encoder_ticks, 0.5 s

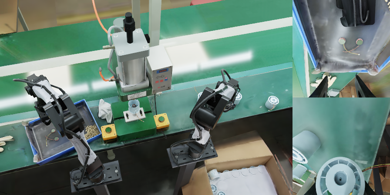R joints -50 80 43 -52 -23 49, 189 -350 67, 32 22 -92, -94 18 -28, 51. L joints 25 104 83 -68 -14 98, 291 413 122, -8 23 -97, -95 -31 1, 42. Camera -453 118 1215, 56 -14 -82, -25 -97 0
1483,2954,2540,1458,1790,2610,51,2336,3232,2998,1271,1894,3162,42

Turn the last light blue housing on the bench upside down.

1309,2998,2612,1497,1750,2172,11,2336,3232,2998,1271,1894,3162,42
